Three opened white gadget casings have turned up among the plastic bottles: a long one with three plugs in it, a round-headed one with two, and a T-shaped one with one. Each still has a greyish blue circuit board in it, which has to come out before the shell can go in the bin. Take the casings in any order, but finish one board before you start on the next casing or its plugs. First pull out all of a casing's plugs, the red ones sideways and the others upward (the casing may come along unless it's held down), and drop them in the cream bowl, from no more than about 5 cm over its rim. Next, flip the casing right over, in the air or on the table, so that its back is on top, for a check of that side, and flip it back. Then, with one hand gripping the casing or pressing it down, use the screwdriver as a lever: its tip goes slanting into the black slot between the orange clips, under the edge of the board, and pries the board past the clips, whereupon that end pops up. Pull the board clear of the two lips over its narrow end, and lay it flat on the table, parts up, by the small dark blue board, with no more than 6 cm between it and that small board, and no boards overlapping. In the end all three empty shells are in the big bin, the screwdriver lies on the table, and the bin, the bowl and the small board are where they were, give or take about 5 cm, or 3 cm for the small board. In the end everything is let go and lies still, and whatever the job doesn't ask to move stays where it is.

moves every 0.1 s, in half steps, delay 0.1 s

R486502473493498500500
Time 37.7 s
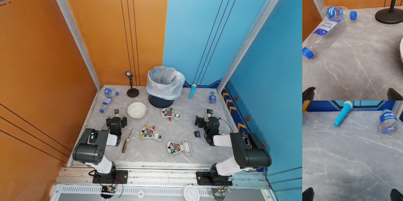C550 R602703376514541590599498486094 L439705376475539588597516520093

R474506446487496501500
R464506421482494502500
R474502439487498501500
R477510436482500502492
R477520428478502502492
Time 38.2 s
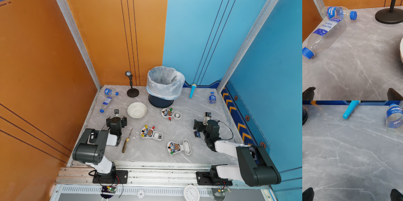C550 R596702367509546588600497491092 L439705376475539588597516520093

R471522410473500502495
R482520429478502502500
R486526427475504501495
R483534419471504499500
R475530405469502500500
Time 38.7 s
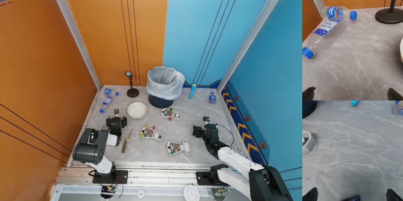C550 R589702355505555584600497496082 L439705376475539588597516520093

R487526426476504499500
R493530424473506498500
R492530418473506498500
R480522409473504498500
R490510431480508498500
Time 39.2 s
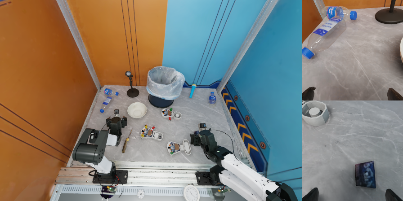C550 R582705340500565576600498502081 L439705376475539588597516520093

R496508432479510496492
R495502430480512498492
R486498424483508499495
R495494442487512498500
R506494452489516497495
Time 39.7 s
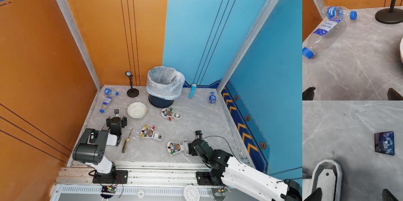C550 R574707325495575566600499509073 L439705376475539588597516520093

R510494459491516496500
R506494461492514498500
R506492468494512499500
R509492476496512498500
R508490483498512497500
